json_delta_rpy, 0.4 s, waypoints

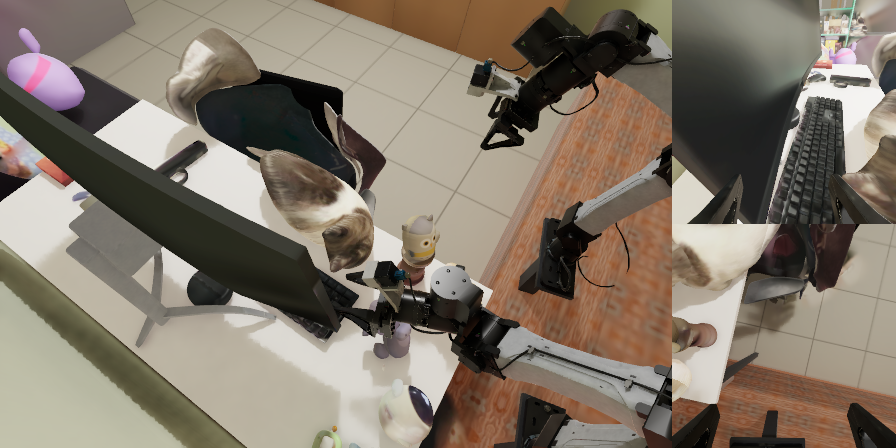R 273 -272 297, 43 1 -90, 2 -100 -1, 95. L 428 137 214, 98 9 -19, 8 -100 -6, 64. Camera 354 380 852, 20 -49 -85, -93 -37 0

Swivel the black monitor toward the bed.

{"right": {"position": {"x": 0.0, "y": 0.1, "z": 0.1}}, "left": {"position": {"x": 44.3, "y": 23.8, "z": 28.9}, "rotation": {"roll": -2.2, "pitch": -5.2, "yaw": 5.2}, "grip": 0.40}}
